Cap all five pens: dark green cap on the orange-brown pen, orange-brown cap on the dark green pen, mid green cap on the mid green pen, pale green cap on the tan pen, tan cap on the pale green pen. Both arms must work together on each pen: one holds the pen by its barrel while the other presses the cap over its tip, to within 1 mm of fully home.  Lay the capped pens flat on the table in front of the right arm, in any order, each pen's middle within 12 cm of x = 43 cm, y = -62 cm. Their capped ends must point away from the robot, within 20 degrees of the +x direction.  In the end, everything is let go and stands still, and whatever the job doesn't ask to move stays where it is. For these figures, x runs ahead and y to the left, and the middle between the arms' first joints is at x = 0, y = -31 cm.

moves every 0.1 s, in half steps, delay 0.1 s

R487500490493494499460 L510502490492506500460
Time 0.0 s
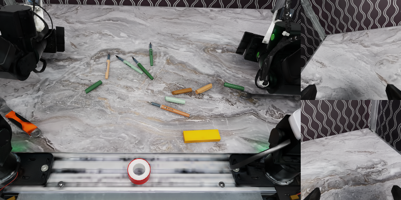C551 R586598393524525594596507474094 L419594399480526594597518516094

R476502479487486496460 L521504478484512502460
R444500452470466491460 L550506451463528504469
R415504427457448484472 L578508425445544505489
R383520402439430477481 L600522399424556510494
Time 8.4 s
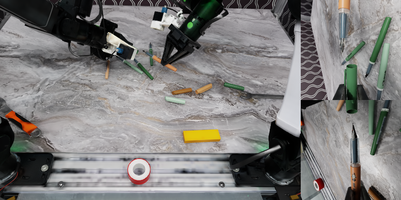C551 R511601369442576472553562558010 L486603390571558539465578448015

R499488507496504504491 L514474511510504493490
R500488508496504504491 L514474511510504493490
R499488510497504506491 L513474510510504493490
R499488510497504506491 L513476510507504493490
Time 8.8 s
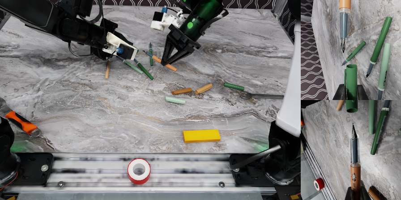C551 R511601368442576472553562558010 L487602390571558539465578448015

R499488510497504506491 L514476508507504493490
R499488510497504506491 L514478508507504493490
R499488510497504506491 L513476510507504493490
R499490510497504506491 L514476508507504493490
R499492507 L514476508507504493490
R497494503 L513476510508504494490
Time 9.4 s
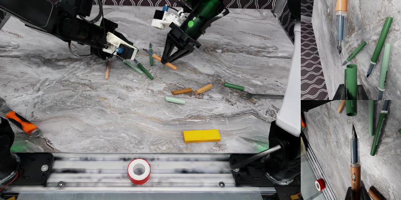C551 R511600369440575472553563557010 L487602390571558539465578448015

R497496500 L513478510508504494490
R499496501 L513478510508504494490
L513478510507504493490
L513478510507504493490
L513476510507504493490
L513476510507504493490
L513476510508504494490
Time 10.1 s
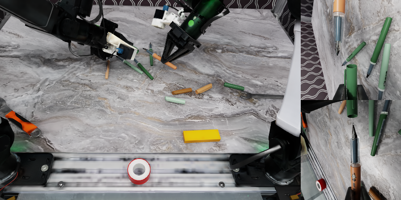C551 R511600369440575472552564557010 L487602390572558539465578448015

L513476510508504494490
L513476510508504494490
L513476510507504493490
L513476510507502493490
L511476508507502493490
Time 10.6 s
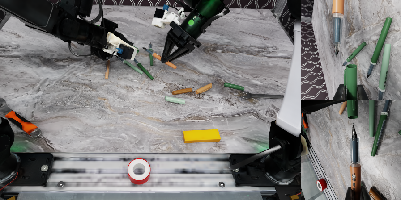C551 R511600370439574472552564556010 L487602390572557539465579449015

L510478510506502494490
L511480508506502494490
L510480507506502494490
L513476510508502494490
L514472511511502494490
L514472511513502493490
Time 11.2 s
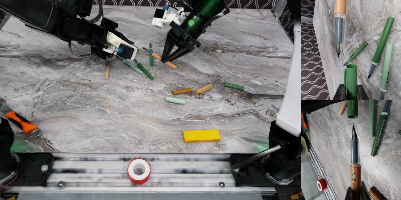C551 R511600370439574472552564556010 L487602390572557540465579450015

L513470512513502493490
L510474510511500494490
L509478508508500494490
L507480507507500496490
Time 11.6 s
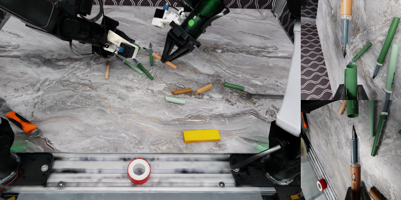C551 R511600370439574472552564556010 L488600391573555541466581452015

L506482506506500497490
L506484506506500497490
L506484506506500497490
L506484506506500497490
L506482506506500497490
L506482506506500497490
L506484506506500497490
L504484507506500497490
L504484507506500497490
L504484507506500497490
L503484506506500497490
L503484506506500497490
L503486506
L504486504
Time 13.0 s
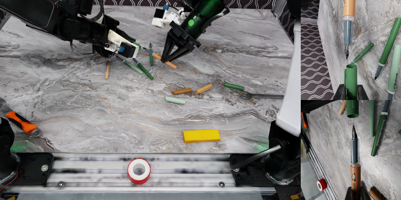C551 R511600370439574472552564556010 L488600391574554541466582453015

L504486504
L503486503
L501488504
L501488504
L501488504
L503486503
L501488504
L501488504
L501488504
L503490503
L503490503
L501490501
L501490501
L501490501
L501490501
L501490501
L501492501
L501492501
L501492501
L501492501
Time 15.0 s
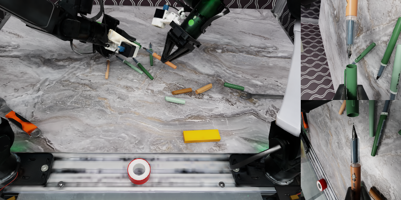C551 R511600370439574472552564556010 L489599392574553542467583454015

L501492501
L501494501
L501494501
L501494501
L501494501
L500494500
L500494500
L500494500
L500494500
L500494500
L500494500
L500494500
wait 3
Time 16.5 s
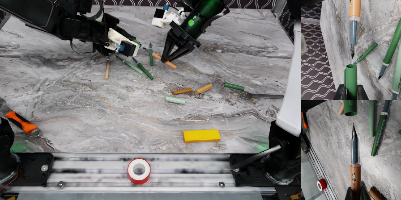C551 R511600370439574472552564556010 L489598392574552542467583455015

hold
R499498499 L499498501
R497496497499500501491 L496496501
R497496497 L496496501
R497496497 L496496501
R497496497 L496498501
R496496499 L496500501
R496498499
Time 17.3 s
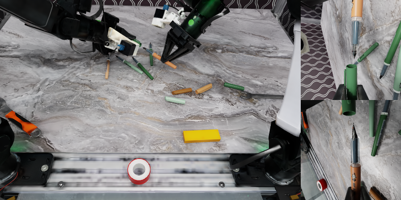C551 R511600370439574472552564556010 L489597392574552542467583456015

hold
hold
hold
hold
